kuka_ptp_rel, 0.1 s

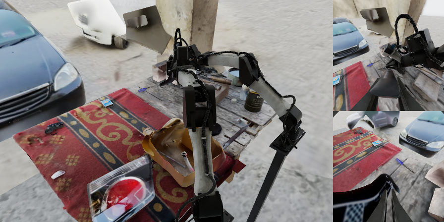R joints 4 151 139 -29 -34 -26, 657 -171 125, 59 60 -55, 71 -70 0, 9. L joints -37 133 124 -10 0 1, 549 -97 265, 76 -56 -33, -60 -80 -1, 33. Camera -166 640 758, 58 -55 -60, -69 -73 0

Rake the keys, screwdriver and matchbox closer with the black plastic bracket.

R: PTP_REL {A1 -0.04, A2 0.09, A3 0.09, A4 -0.01, A5 -0.04, A6 -0.03}
R: GRIP(8.2)
L: GRIP(31.1)
